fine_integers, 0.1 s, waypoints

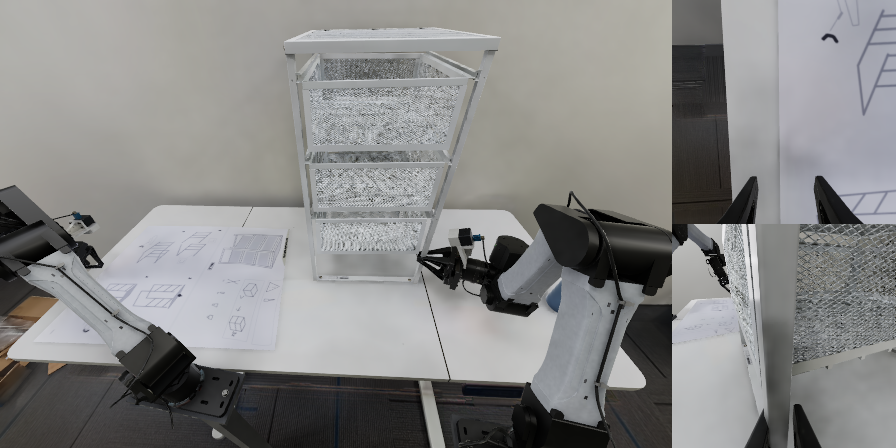R 350 -162 99, 24 97 -3, 97 -24 1, 16. L 228 756 48, 36 1 -93, 10 -99 3, 42. Camera -117 -25 582, 75 14 -64, 17 -99 -2
34966,-16227,9943,-14062,-11088,-13726,1634,22758,75645,4756,30725,1595,5724,4203

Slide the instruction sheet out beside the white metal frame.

34652,-16270,7941,-14561,-11002,-13537,0,22539,75078,9006,30750,1328,6325,4202
